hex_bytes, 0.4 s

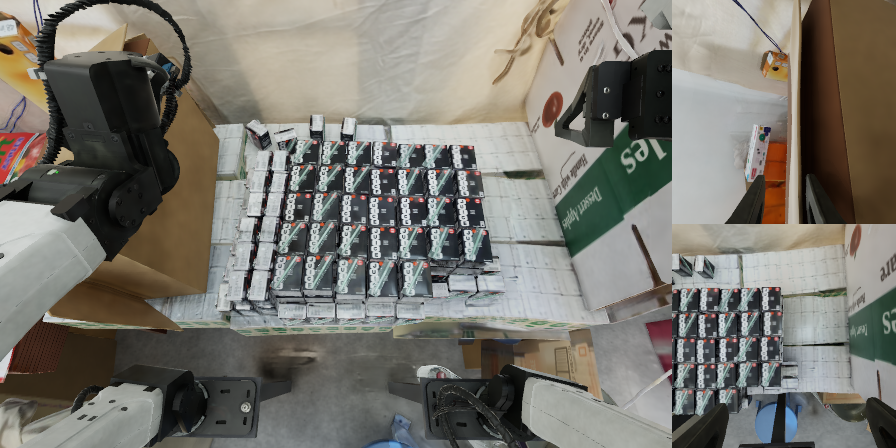R 283 250 230, 1 89 46, 100 0 -3, 94. L -320 310 299, -71 30 63, 43 90 5, 29. Camera 642, -1 90 43, 100 1 0

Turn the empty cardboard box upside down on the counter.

8008008008008008000007CE7F88888107EF803B2C
